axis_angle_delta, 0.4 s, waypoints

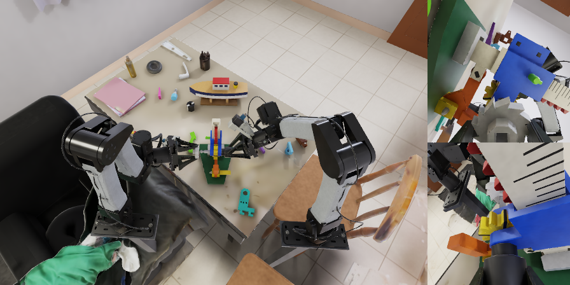R 251 -30 91, -24 88 -41, 89 3 -46, 36. L 245 96 88, 26 -96 -14, 47 0 88, 49. Camera -189 0 857, 53 3 -85, 5 -100 -1

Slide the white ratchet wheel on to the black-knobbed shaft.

right position: 0.0 0.0 0.0; rotation: -0.64 0.72 -0.25 0.1; gripper: 0.0
left position: 0.0 0.4 0.2; rotation: -1.00 0.04 0.00 1.7; gripper: 0.7
